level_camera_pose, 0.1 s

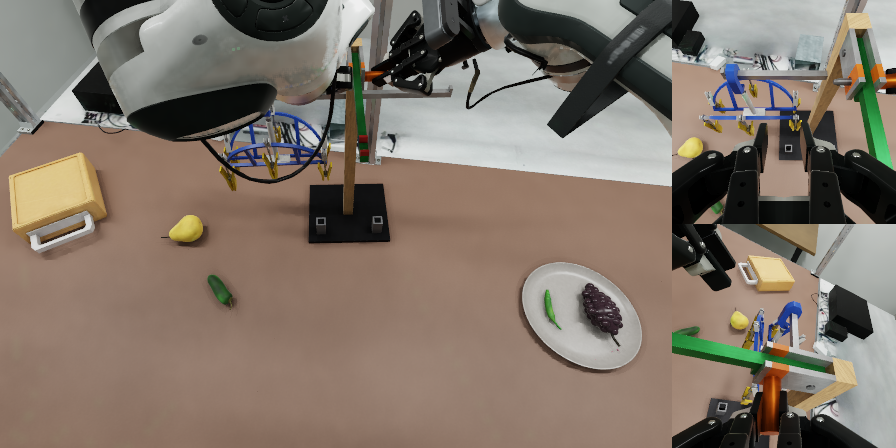R 73 357 549, -71 65 27, -3 -42 91, 17. L -50 334 475, -4 71 71, 100 1 4, 31. Camera 839, 0 82 57, 100 0 0
R518589387429565527497458591017 L487584369496571571600501504031

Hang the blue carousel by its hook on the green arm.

R518589387429565527497458591000 L474589382499574567600500502031
